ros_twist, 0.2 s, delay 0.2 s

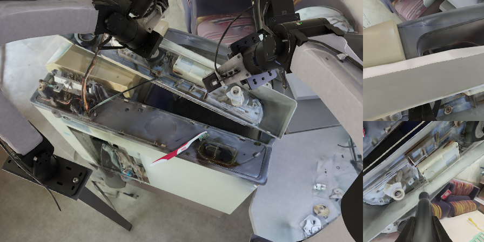R 349 -50 172, 34 37 -87, 51 70 50, 24. L 378 184 113, 48 -12 -87, -26 -97 -1, 0. Camera -76 -77 705, 42 16 -89, 36 -93 0

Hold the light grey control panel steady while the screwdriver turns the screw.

right_twist: {linear: {x: -0.002, y: 0.000, z: -0.002}, angular: {x: 0.00, y: 0.00, z: 0.00}}
right_gripper: {position: 0.000}
left_twist: {linear: {x: 0.000, y: 0.002, z: 0.000}, angular: {x: 0.00, y: 0.00, z: 0.00}}
left_gripper: {position: 0.001}
